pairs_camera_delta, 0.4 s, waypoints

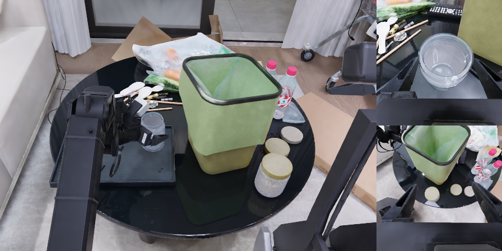R 331 -100 642, -69 6 72, 59 -52 62, 100. L -110 7 917, 57 -13 81, 75 48 -45, 100. Camera 719, 6 -73 -68

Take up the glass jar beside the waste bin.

R: position x=+0 y=+0 z=+0 grip=+1 | L: position x=-17 y=-18 z=-76 rotation rx=+0.0 ry=-1.3 rz=-0.7 grip=+1
